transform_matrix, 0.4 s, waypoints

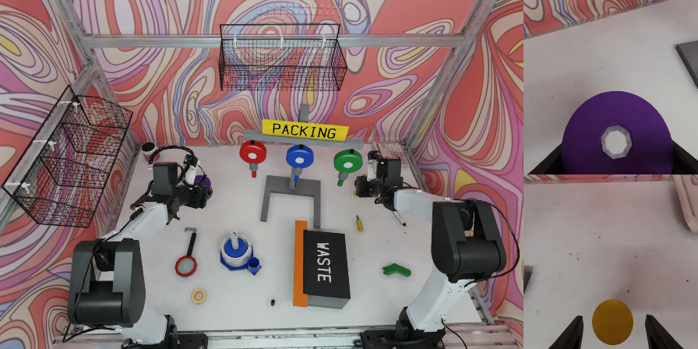R 476 -301 83, 72 0 -69, 0 -100 0, 52. L 424 258 136, 70 -26 -67, -33 -94 2, 77. Camera -114 67 872, 63 -1 -78, -2 -100 0
right matrix: 0.694 0.005 0.720 0.476 0.002 -1.000 0.004 -0.301 0.720 -0.001 -0.694 0.083; gripper: 0.052
left matrix: 0.634 -0.333 0.698 0.424 -0.211 -0.943 -0.258 0.258 0.744 0.017 -0.668 0.136; gripper: 0.077

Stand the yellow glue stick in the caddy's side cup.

right matrix: 0.693 0.006 0.721 0.486 0.003 -1.000 0.005 -0.300 0.721 -0.001 -0.693 0.072; gripper: 0.053
left matrix: 0.520 -0.658 0.545 0.318 -0.422 -0.752 -0.506 0.232 0.743 0.033 -0.669 0.190; gripper: 0.036
